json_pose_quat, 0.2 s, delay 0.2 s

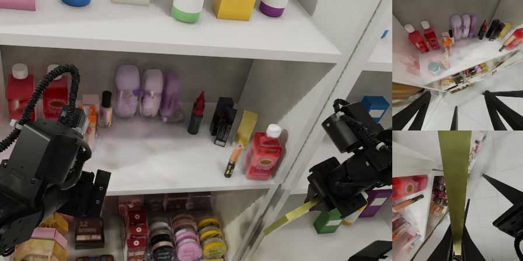R 161 -251 116, 27 9 -96, -89 -36 -28, 12. L 201 199 179, 75 -31 -58, -38 -93 0, 94. Camera -250 209 703, 69 -30 -66, -22 -95 21
{"right": {"position": [0.161, -0.251, 0.116], "rotation": [0.113, -0.821, 0.554, -0.087], "gripper": 0.012}, "left": {"position": [0.201, 0.199, 0.179], "rotation": [0.087, 0.873, -0.171, 0.448], "gripper": 0.094}}

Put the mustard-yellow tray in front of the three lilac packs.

{"right": {"position": [0.184, -0.141, 0.135], "rotation": [0.225, -0.837, 0.474, -0.158], "gripper": 0.000}, "left": {"position": [0.201, 0.198, 0.179]}}
